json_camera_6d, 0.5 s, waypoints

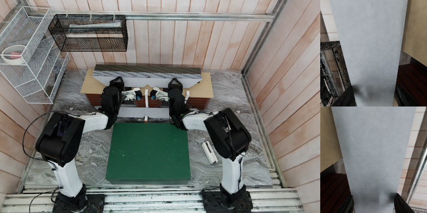R 70 -109 960, 2 -73 69, 1 -69 -73, 59. L -196 -114 957, 5 -70 71, -5 71 71, 59. Camera 898, 1 -56 -83
{"right": {"position": [0.070, -0.109, 0.960], "rotation": [-1.000, -0.023, 0.003, 0.014, -0.687, -0.727], "gripper": 0.059}, "left": {"position": [-0.196, -0.114, 0.957], "rotation": [0.997, 0.072, 0.004, -0.053, 0.706, 0.706], "gripper": 0.059}}

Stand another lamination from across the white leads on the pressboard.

{"right": {"position": [0.069, -0.110, 0.968], "rotation": [-0.999, -0.038, 0.012, 0.017, -0.681, -0.732], "gripper": 0.048}, "left": {"position": [-0.195, -0.118, 0.970], "rotation": [0.999, 0.048, 0.000, -0.033, 0.693, 0.720], "gripper": 0.049}}
